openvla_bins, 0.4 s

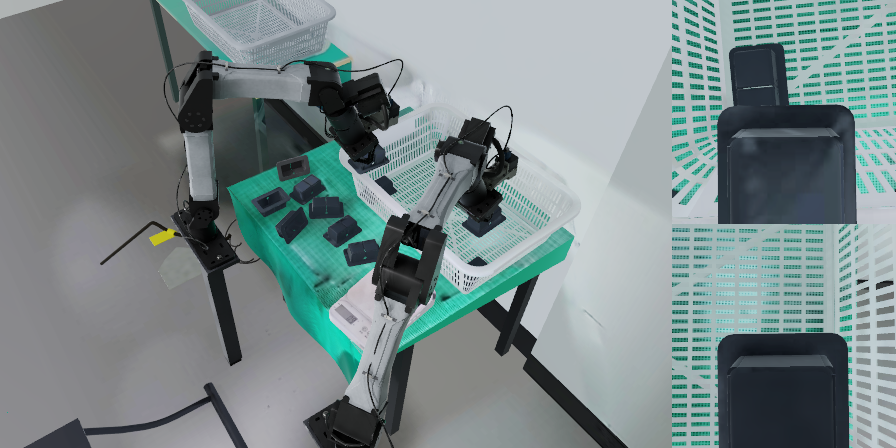R 302 -24 1289, 41 41 82, 60 56 -58, 33. L 63 -154 1386, 33 42 85, 52 67 -53, 34. Camera 1124, 0 -67 -74

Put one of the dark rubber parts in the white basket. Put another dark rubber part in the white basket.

140 148 154 116 125 132 80 158 109 146 131 124 126 80
